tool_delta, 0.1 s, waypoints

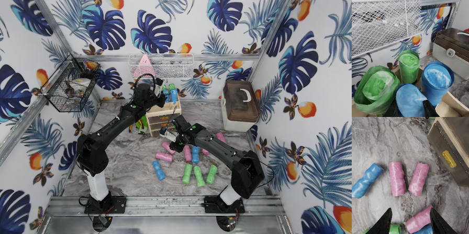R -15 737 393, -41 89 22, 39 -5 92, 55. L -60 577 628, 58 30 76, 79 0 -61, 26. Camera 886, 0 78 62, 100 0 0

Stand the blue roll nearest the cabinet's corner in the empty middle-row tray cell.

R496480523504477494499 L496501495500499500474
